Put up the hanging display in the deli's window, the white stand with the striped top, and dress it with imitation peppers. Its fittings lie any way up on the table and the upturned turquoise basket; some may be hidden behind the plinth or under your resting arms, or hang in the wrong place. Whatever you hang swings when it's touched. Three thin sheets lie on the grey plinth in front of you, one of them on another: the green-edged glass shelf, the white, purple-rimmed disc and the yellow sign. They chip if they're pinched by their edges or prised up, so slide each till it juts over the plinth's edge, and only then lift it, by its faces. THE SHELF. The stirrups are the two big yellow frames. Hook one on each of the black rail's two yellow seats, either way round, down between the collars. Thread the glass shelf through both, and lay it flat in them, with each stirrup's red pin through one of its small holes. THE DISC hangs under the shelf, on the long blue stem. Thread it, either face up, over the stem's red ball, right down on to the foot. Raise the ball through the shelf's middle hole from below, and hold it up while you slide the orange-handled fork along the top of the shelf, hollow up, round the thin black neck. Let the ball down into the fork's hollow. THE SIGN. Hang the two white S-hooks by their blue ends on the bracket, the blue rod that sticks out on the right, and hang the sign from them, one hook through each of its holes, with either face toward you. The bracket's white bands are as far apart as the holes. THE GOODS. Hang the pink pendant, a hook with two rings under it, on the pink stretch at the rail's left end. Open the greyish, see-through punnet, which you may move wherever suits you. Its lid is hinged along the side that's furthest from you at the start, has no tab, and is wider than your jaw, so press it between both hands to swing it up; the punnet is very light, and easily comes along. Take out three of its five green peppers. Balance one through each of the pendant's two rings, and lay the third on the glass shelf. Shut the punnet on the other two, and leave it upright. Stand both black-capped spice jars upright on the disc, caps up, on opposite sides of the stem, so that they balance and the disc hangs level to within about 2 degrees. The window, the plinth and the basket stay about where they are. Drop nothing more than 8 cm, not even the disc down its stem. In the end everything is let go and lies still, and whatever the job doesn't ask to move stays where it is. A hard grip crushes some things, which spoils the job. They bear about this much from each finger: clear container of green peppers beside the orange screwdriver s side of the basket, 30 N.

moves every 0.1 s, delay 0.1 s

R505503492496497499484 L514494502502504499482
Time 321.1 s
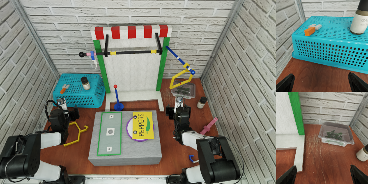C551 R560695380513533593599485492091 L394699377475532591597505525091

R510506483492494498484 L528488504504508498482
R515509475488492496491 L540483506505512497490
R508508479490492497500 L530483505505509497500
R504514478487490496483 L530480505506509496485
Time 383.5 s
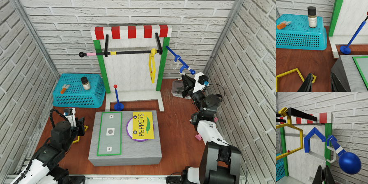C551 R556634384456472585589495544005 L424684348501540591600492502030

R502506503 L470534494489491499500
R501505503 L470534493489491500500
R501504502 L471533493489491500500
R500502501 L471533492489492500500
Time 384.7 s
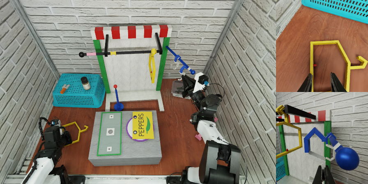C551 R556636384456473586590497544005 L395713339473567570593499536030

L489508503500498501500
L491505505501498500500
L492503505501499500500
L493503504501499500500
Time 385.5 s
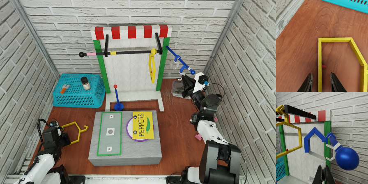C551 R556636384456473586590497544005 L390719339470569566592502540030

L496498504
L498498503
L499499503
L499499503
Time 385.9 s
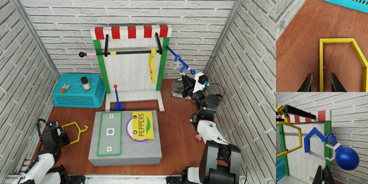C551 R556636384456473586590497544005 L389719339469569566591502541030

L499500502
hold
hold
hold
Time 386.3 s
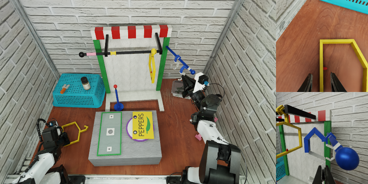C551 R556636384456473586590497544005 L389719339469568566591502541030

hold
hold
R507500502 L499502502
R513500505 L498503504
R517500508 L497504506
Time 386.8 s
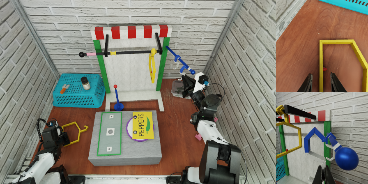C551 R558635385457473586590497544005 L389720340469569565591502541030

R518501509 L497502508
R513501507 L496501510
R511501505 L496500511
R505504502 L496499511503500501500
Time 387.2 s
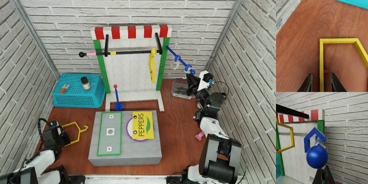C551 R563636388458474587591497542005 L388722340470570564591502541030

R502506500 L496498512503500501500
R499505499 L496498512504500501500
R499504498 L495498512503500501500
R499505498 L496497511504500501500
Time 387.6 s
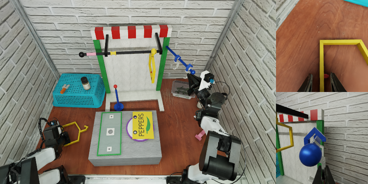C551 R564636389457473586590496543005 L387724342470570564591502541030

R500505499 L497496510503500501500
R500506499 L497496510503501501500
R500507499 L497497508
R500507499 L498498508
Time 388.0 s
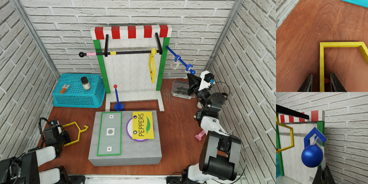C551 R564636388457472586590496544005 L387725343470570565591502541030

R500507500 L498498508
R500505500 L498498508
R500502500 L498498508
L498497507
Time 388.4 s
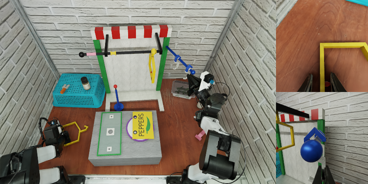C551 R564638388456473586589497545005 L386727344470570565592502540030

L499496506
L499496506
L499496505
L499496504
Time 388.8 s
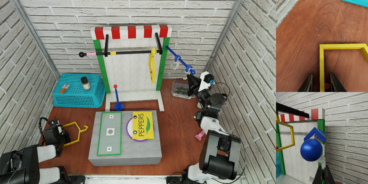C551 R564638388456473586589497545005 L386727345470569566592502540030

L499497504
L499497504
L499497504
L499497503
L500499501
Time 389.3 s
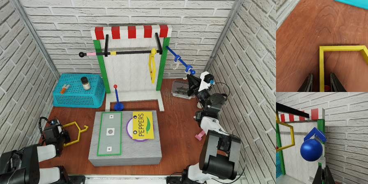C551 R564638388456473586589497545005 L386726346470568566592502540030

hold
hold
hold
R501501500 L500500500500500500470
R501502500 L500500500500500500470
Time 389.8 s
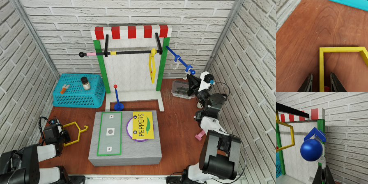C551 R564638388456473586589497545005 L386726346470568566592502540021

R500503500 L500500500500500500488
R500503500 L500500500500500500494
R500503500 L500500500500500500494
R500503501 L500500500500500500494
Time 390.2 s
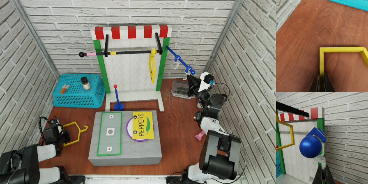C551 R564639388457474586590498544005 L386726346469568566592502540007

R500502501
R500502501
R500502501501500500514
R500502501501500500511
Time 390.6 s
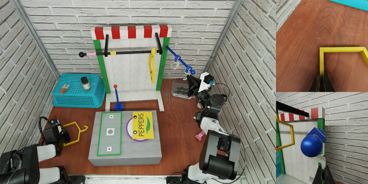C551 R564639388457473586590497544007 L386726346469568566592502540007

R500502502501500500509
R501503502
R500502501
hold
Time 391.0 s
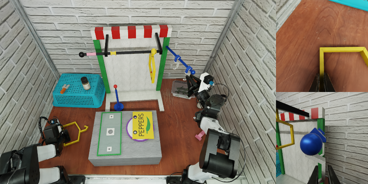C551 R564639388456473586590497544016 L386726346469568566592502540007

R502501495
R505503491
R508504486
R507501483
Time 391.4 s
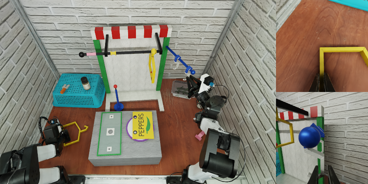C551 R566641387457473587590498544016 L386726346469568566592502540007

R503496484
R500492484503498499500
R499491485503498498500
R500492486503498498500
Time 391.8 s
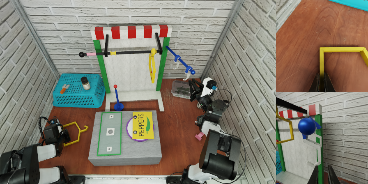C551 R568643384458474587590499543016 L386726346469568566592502540007

R501493486502498499500
R501494487
R500495487
R499494488502499498500
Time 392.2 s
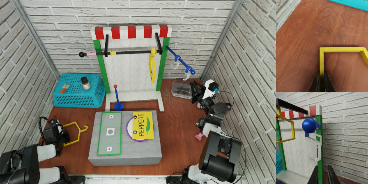C551 R570644381458474587590499543016 L386726346469568566592502540007

R498493491502499498500
R497492493502499498500
R497493495
R498493495
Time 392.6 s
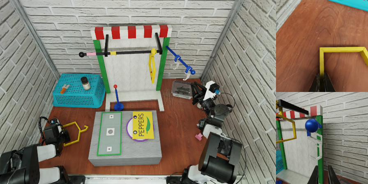C551 R570644380458474587590499543016 L386726346469568566592502540007

R498494495
R498494496
R499497498
hold
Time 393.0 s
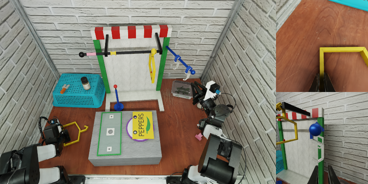C551 R569642379457473586590497544016 L386726346469568566592502540007

hold
hold
hold
hold
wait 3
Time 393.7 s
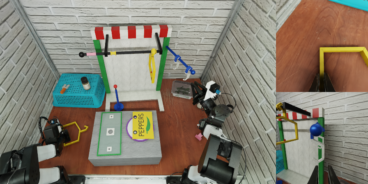C551 R569642378457473586590497544016 L386726346469568566592502540007

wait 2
R487505498497498495492 L500496500
R474510496494496490492 L500492499
R463514493491494485487 L501488499
R458518492490492483492 L500485501
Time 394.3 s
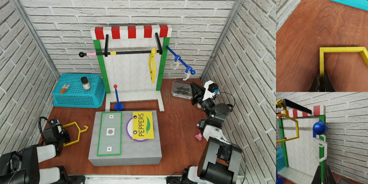C551 R566642378454477586589494546004 L386725346470568566592502540007

R460525492488492482500 L500486501
R462530494486493482500 L501488500
R462528492486492481500 L504484500499500497494
R462523490488492480500 L506479502500500495494
